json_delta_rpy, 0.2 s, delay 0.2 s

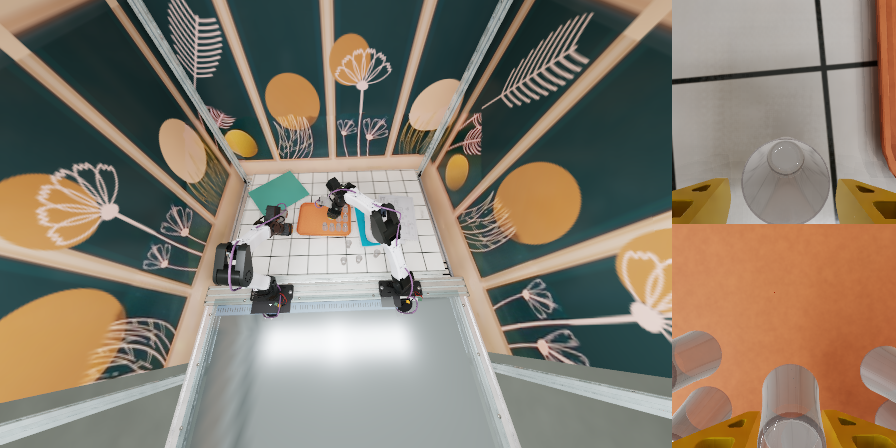R 394 12 74, 10 35 -93, 97 -26 0, 25. L 321 270 50, 45 -4 -89, -11 -99 0, 47. Camera -167 -11 946, 49 0 -87, -3 -100 -2

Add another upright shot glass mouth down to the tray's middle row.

{"right": {"position": {"x": 0.2, "y": -1.1, "z": -5.5}, "rotation": {"roll": -0.1, "pitch": 0.4, "yaw": 0.0}, "grip": 0.12}, "left": {"position": {"x": 1.9, "y": -0.2, "z": -3.5}, "rotation": {"roll": 0.1, "pitch": 1.1, "yaw": 0.0}}}
